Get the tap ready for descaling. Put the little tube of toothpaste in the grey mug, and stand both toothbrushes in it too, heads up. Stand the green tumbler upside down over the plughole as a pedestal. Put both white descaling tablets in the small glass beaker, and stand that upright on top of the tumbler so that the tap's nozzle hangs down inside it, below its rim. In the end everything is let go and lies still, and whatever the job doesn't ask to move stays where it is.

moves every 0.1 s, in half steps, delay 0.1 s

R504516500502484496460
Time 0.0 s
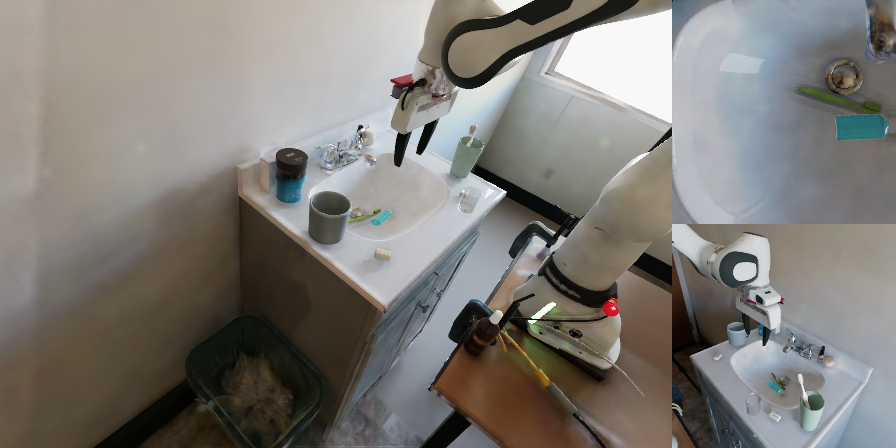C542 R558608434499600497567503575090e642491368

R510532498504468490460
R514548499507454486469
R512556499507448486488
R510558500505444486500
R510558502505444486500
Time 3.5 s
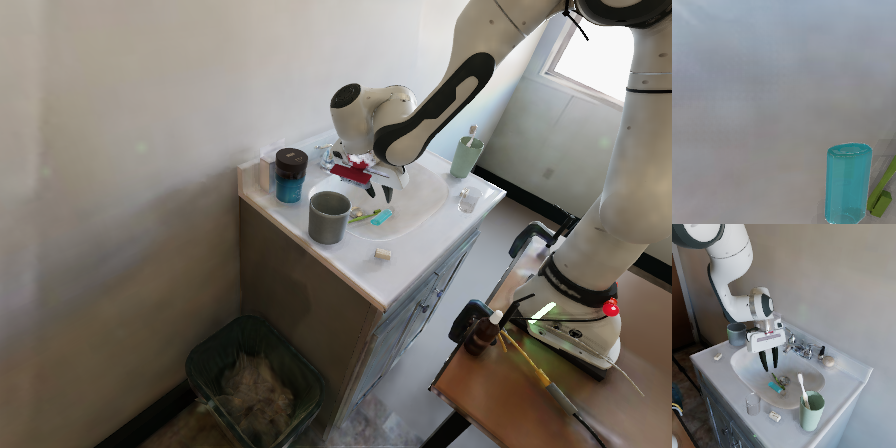C542 R553650449545587520427523564046e604509405

R494498504
hold
hold
hold
hold
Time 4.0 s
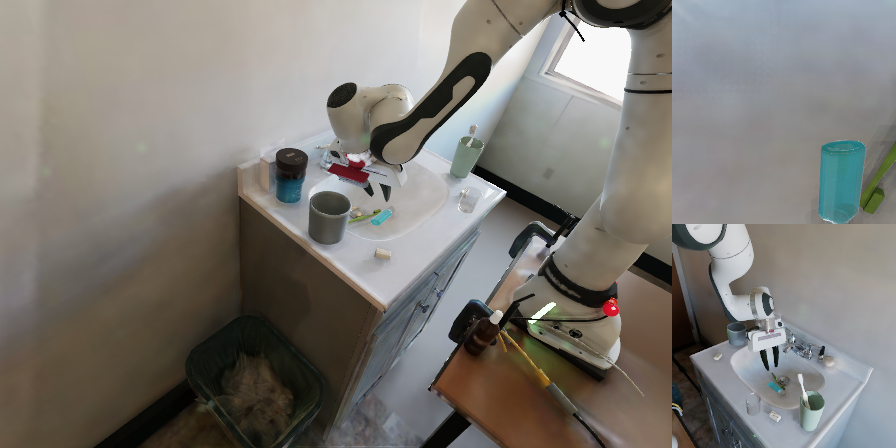C542 R552650449546586521426524563046e603510406

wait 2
R508528502
R514558503
R514564503
R512578503
R508578504502504504500
R504572506502504506500
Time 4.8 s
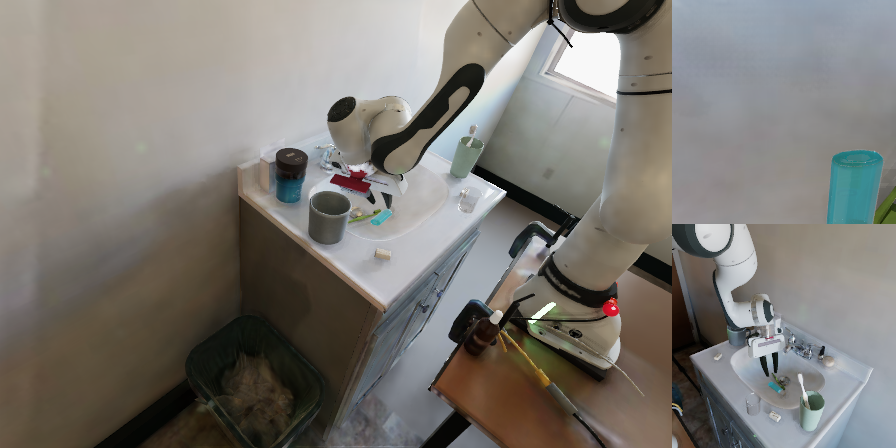C542 R555657449548585521426527561046e600513408

R500560506502504506500
R498552506504504508500
R496542508504504508500
R496536508504504508500
R496532506504504506500
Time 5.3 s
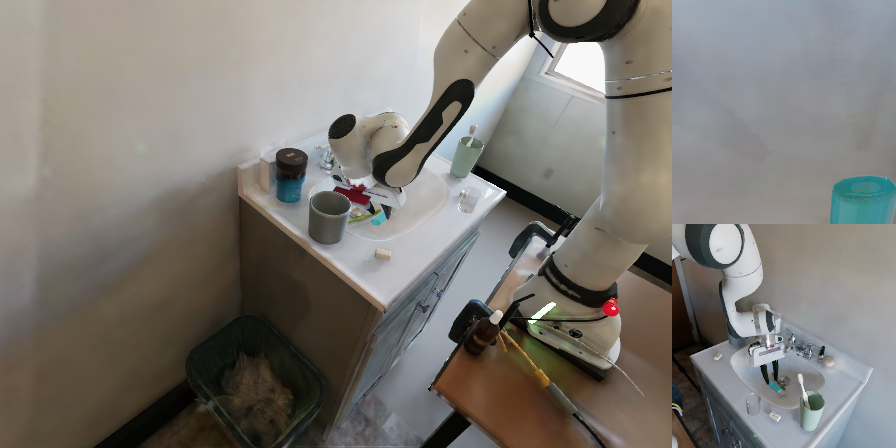C542 R557666450548585520426527561046e597518412

R496530506504504506500
R494526504504504506500
R494524504504504508500
R494522506502504508500
R496518504502504508500
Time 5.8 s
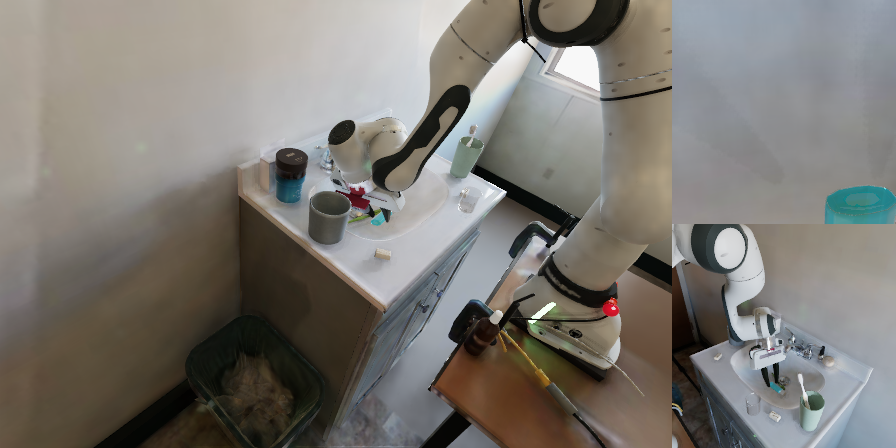C542 R558670451548585521426527561046e596520413

R494516504502504506500
R494514504502504506500
R494512504504504506500
R496512502502504506500
R496512502502504506500
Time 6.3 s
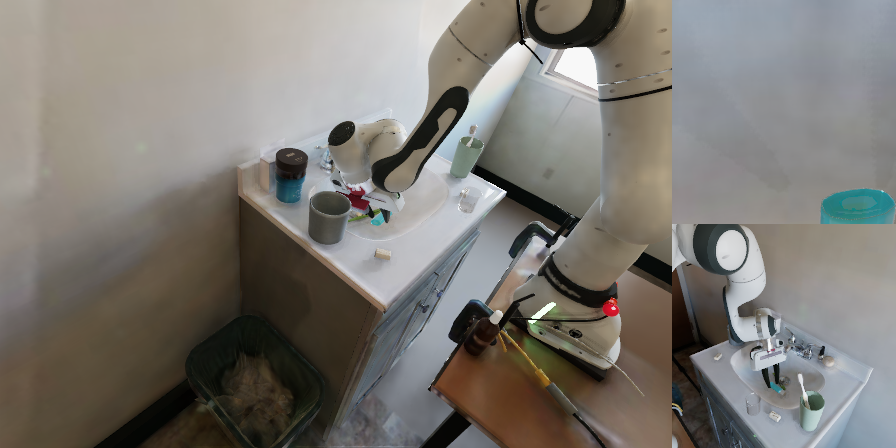C542 R558671452548585520426527561046e595521414

R496512502502504506495
R496512500502504506495
R498512500502504506490
R500510498502502504490
R502508496502502502490
R502504496500500502490
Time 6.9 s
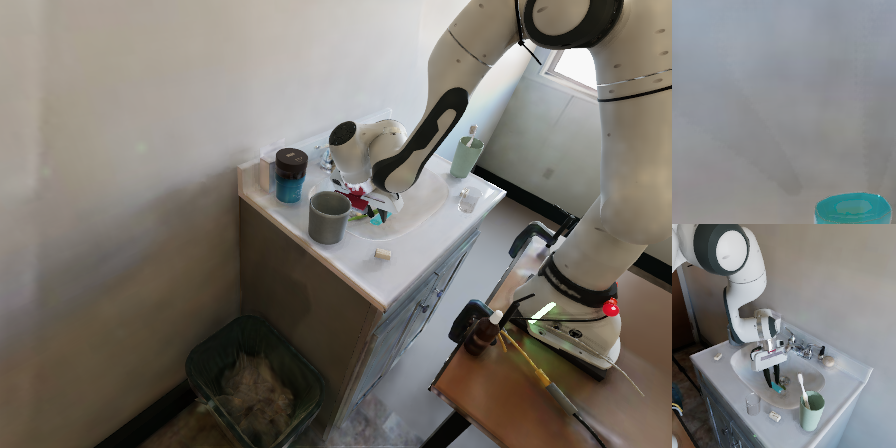C542 R557672453546586521426525563036e595521414

R502504494500500500495
R502504494498500502495
R502504494498500500495
R502504494498500500505
R502504494
R502504494
R502504494
R502504494
R502504494
R502504494
R502504494
R502504494
R502504494
R502504494
R502504494
R495474482498500502500
R490444467
R484404461493502512500
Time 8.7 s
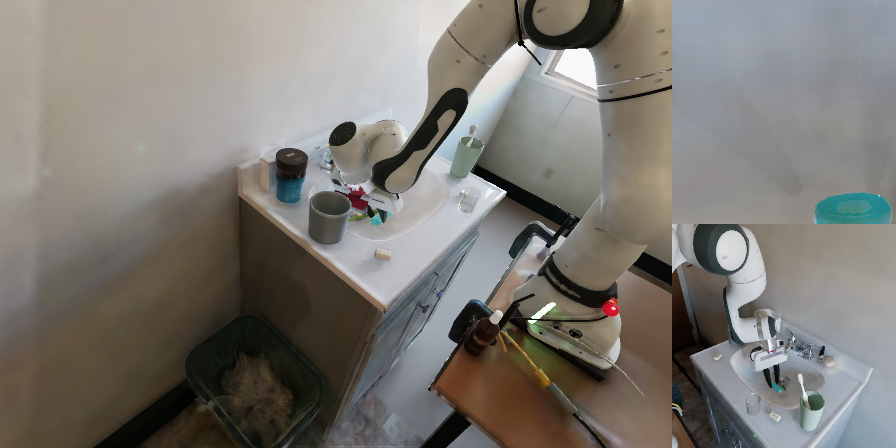C542 R557672452546586521426524563036e596520413

R482364459489504521500
R487328471484506531500
R505352488489504523500
R514346495487504527500
R517348489483504529500
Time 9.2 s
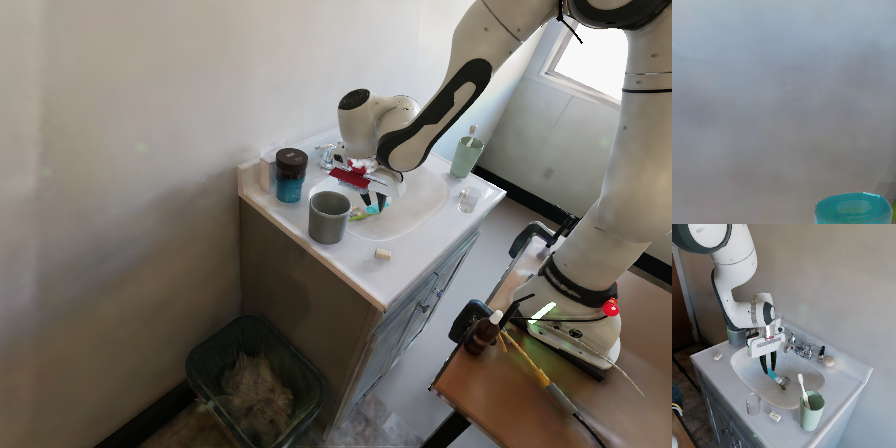C542 R551655447534593513426518565036e605509407

R511338481478506535500
R511324483478506539500
R515362485487502527500
R517362483489500527500
R513362475485500529500
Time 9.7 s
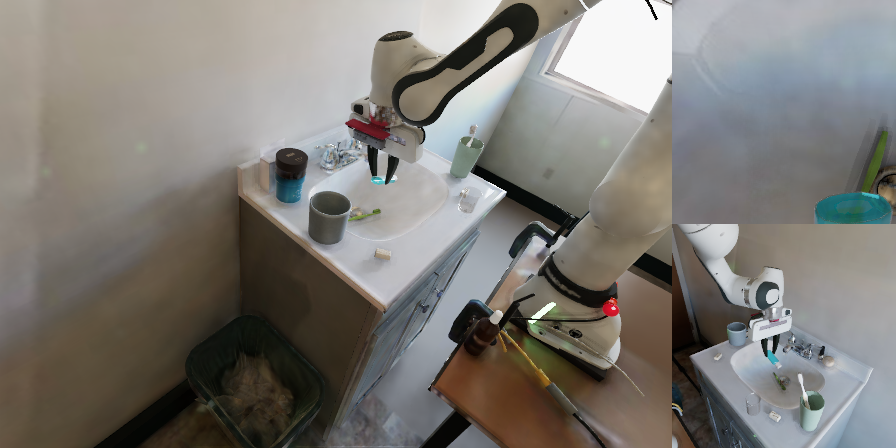C542 R549631446514599499428510569036e621497394

R507346470478502535500
R502338462476504537500
R496338452474504539500
R479360431472504541500
R464382414472502541500
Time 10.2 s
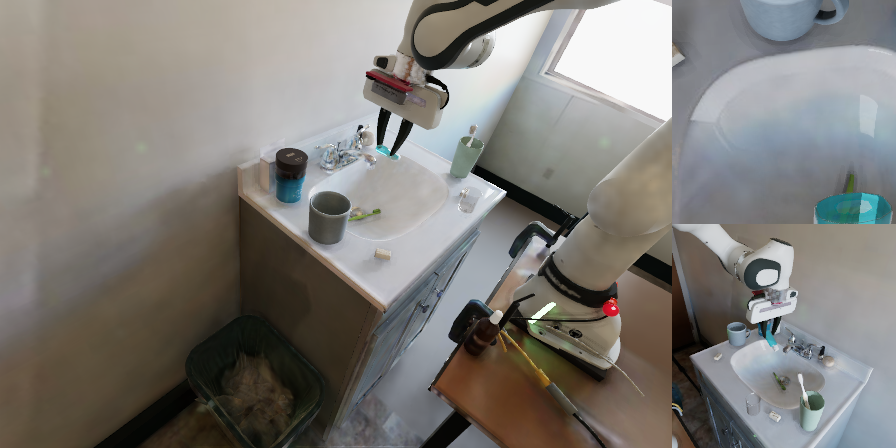C542 R546608443490599487432503573036e632492380

R453416402472500537500
R447440395474498535500
R449456397476498531500
R447466399479498529500
R445472403481498529500
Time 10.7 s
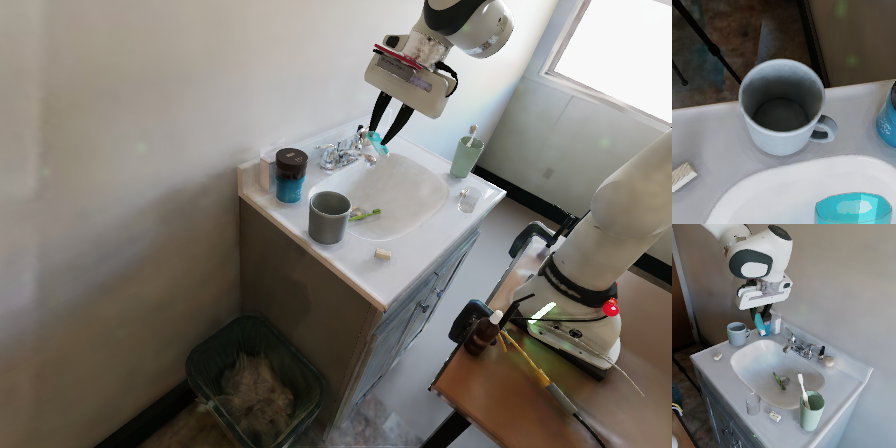C542 R535597430468591473437501578036e637491372

R441474407483498529500
R439478407482498531500
R436482409482498531500
R438484415485498529500
R453486434489496523500
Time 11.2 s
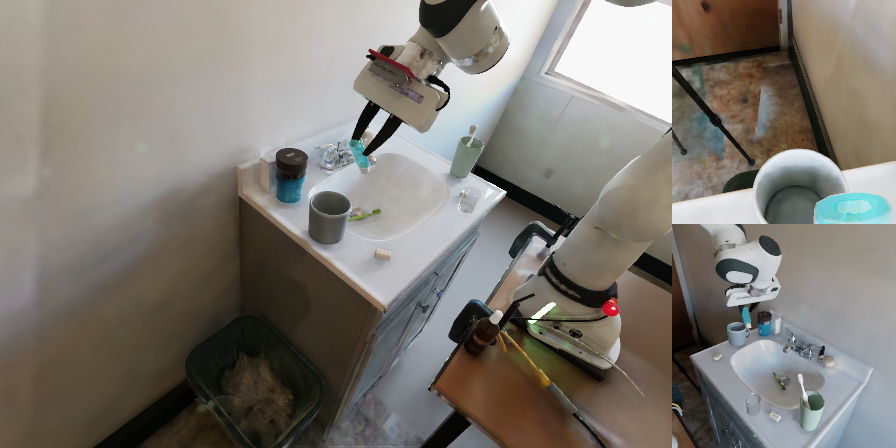C542 R525596417454581464440502580036e637491372

R457490442491496522500
R460490450493496520500
R460492452493494520500
R462492454495494518500
R466490458495494516500
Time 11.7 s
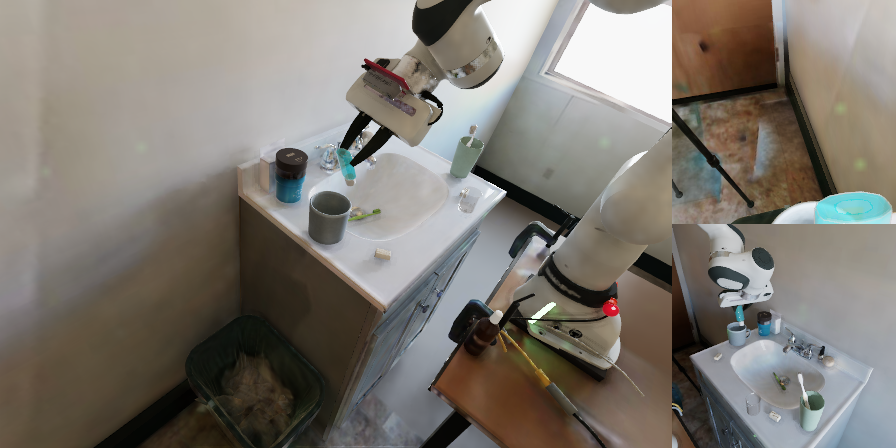C542 R518598407445573459442503581036e636491373

R470488462497494516500
R472484465497494514500
R474484467499494514500
R474482467499492514500
R474482467499492514500
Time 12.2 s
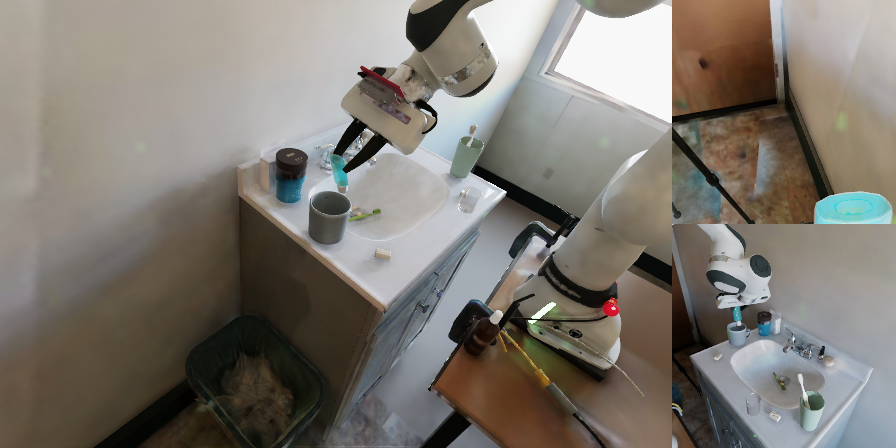C542 R515600404442569457443503582036e634492374

R477482471499492512500
R481480475501492512500
R483478479502494510500
R483476479503494510500
R483476479503492510500
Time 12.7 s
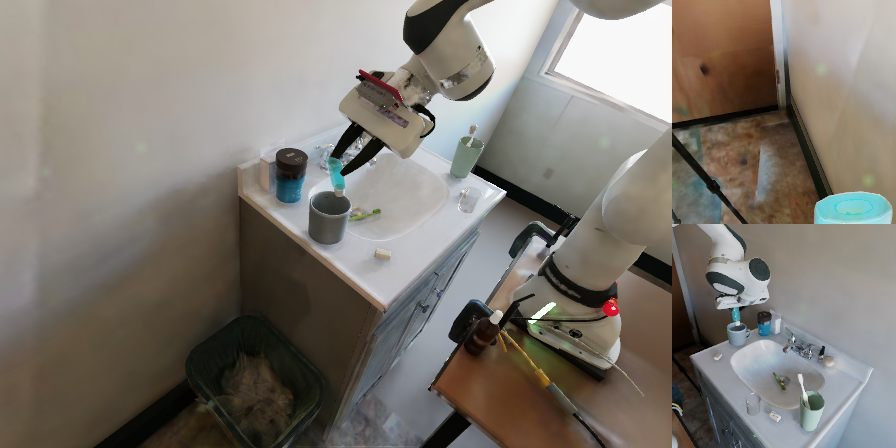C542 R514601403441568456443504582036e633492375

R485476479502492510500
R487476483502494508500
R491478490502496506500
R494480494
R498486498
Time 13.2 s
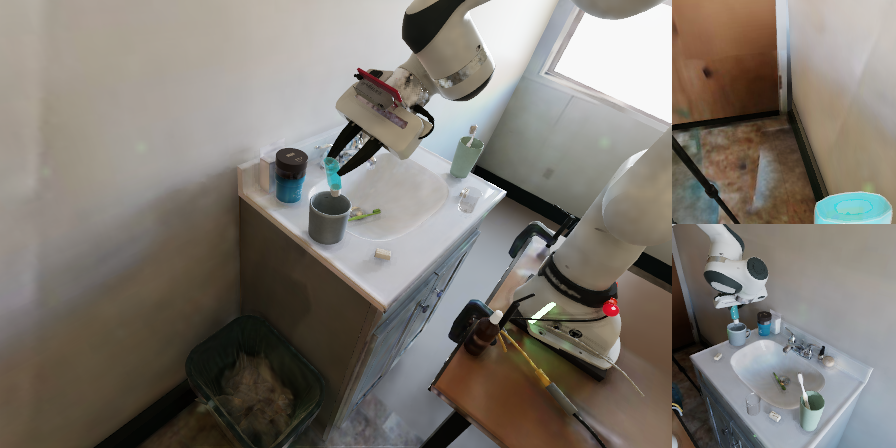C542 R512599400440567456441500580036e633492374

R502492498
hold
hold
R504502498
R504502498
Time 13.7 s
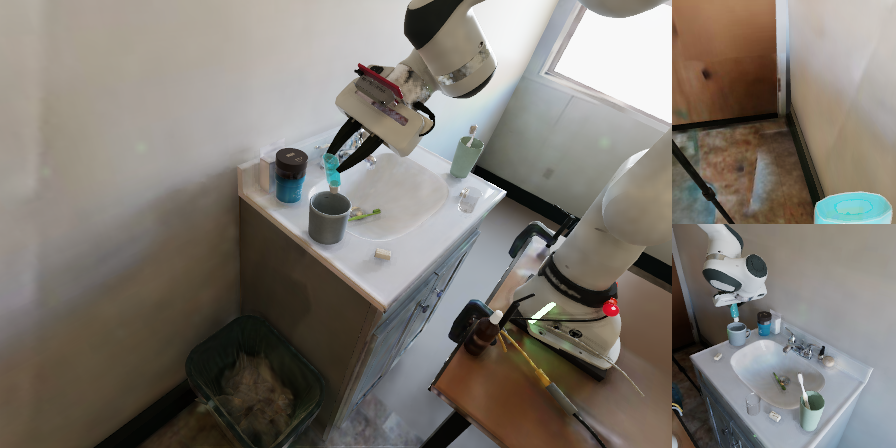C542 R512597400439566456440499580036e634492373

hold
R502502502
R502502502
R502502502
R502502502
R502502502
R502502502
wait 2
